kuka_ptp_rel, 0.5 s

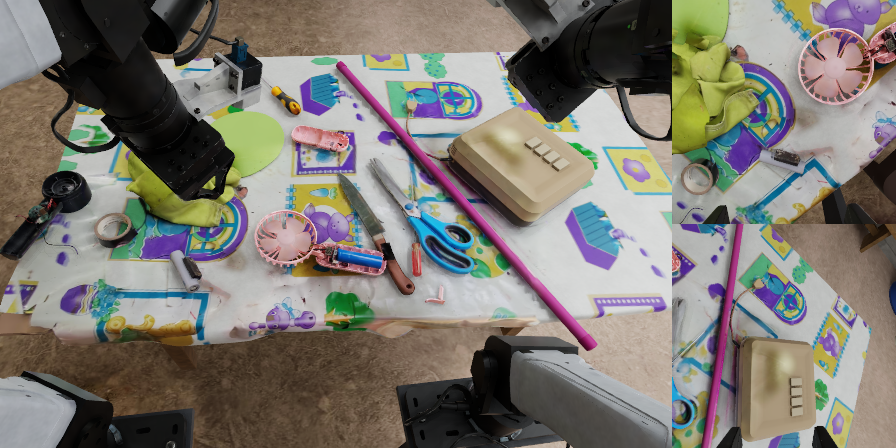R joints -7 56 70 -55 1 -46, 276 -264 299, 75 -10 -65, 38 -75 54, 39. L joints -28 79 75 -71 0 21, 248 97 191, 23 -13 -96, -75 -65 -9, 63. Camera -84 0 556, 56 -11 -82, -12 -99 6

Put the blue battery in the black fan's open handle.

R: PTP_REL {A1 -0.21, A2 -1.56, A3 -2.52, A4 2.84, A5 -0.62, A6 -4.28}
R: GRIP(34.4)
L: PTP_REL {A1 -8.61, A2 7.82, A3 0.51, A4 3.37, A5 -0.45, A6 4.99}
L: GRIP(55.0)
